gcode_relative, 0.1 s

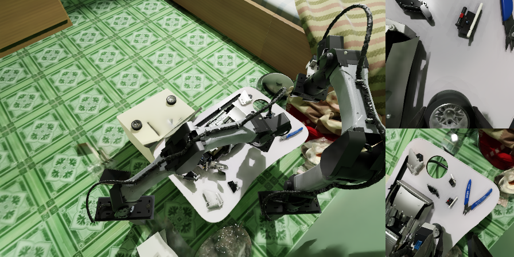R 311 -335 494, 33 4 -94, -31 -94 -15, 42. L 235 -218 306, 34 -21 -92, -53 -85 0, 48. Camera -181 34 1121, 52 1 -86, -3 -100 -3

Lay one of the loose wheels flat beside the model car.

T1 G91 G1 X0.0 Y0.0 Z0.0 A0.0 B0.0 C0.0 S42.3
T2 G91 G1 X-0.1 Y0.0 Z-3.4 A0.0 B0.0 C0.0 S3.9
